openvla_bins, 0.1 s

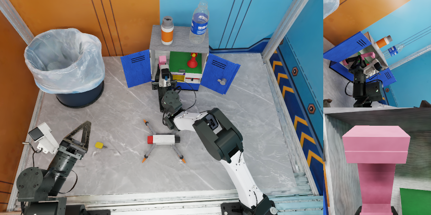R 1 -171 870, -11 -96 24, 99 -10 6, 26. L -226 58 608, 38 -84 37, 45 -18 -88, 93. Camera 860, 0 -47 -88

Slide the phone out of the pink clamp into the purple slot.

128 129 129 128 128 128 43 128 128 128 128 128 128 254
